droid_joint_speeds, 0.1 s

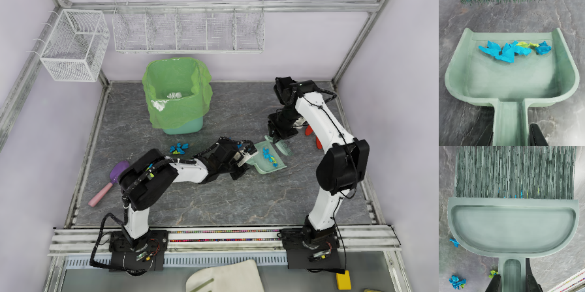R joints 15 109 102 -85 -11 79, 331 -184 155, -7 18 -98, -91 -42 -1, 22. L joints -52 110 55 16 10 10, 280 -94 41, 32 -70 -63, -91 -42 0, 26. Camera -124 31 935, 48 -2 -88, -2 -100 1

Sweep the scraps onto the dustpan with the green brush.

[-0.02, 0.01, 0.03, -0.01, 0.17, -0.01, 1.00, 0.04, -0.48, -0.30, 0.04, 0.04, -0.05, 1.00]
